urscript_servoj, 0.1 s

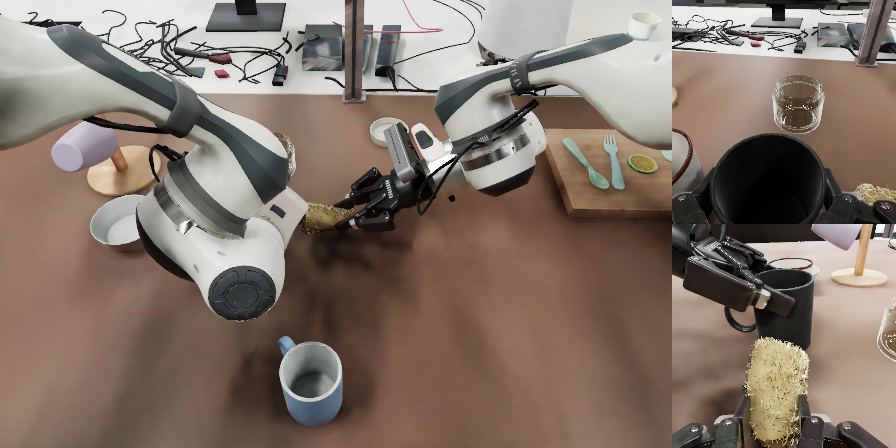R joints 11 59 28 -86 65 140 -128, 554 21 39, -15 87 -46, 99 15 -4, 40. L joints -18 33 -31 -122 111 119 -142, 547 164 81, 85 16 -50, 18 -98 -1, 81. Camera -10 -3 676, 65 4 -76, 4 -100 -1
servoj([0.1903, 1.0291, 0.4861, -1.4940, 1.1319, 2.4354, -2.2285]) # right
rq_move(139) # right
servoj([-0.3170, 0.5804, -0.5432, -2.1253, 1.9402, 2.0795, -2.4824]) # left
rq_move(18) # left

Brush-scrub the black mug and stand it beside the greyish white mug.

servoj([0.1870, 1.0695, 0.5035, -1.4683, 1.1483, 2.4539, -2.2951]) # right
rq_move(253) # right
servoj([-0.3232, 0.5942, -0.5387, -2.1217, 1.9479, 2.0738, -2.4884]) # left
rq_move(135) # left
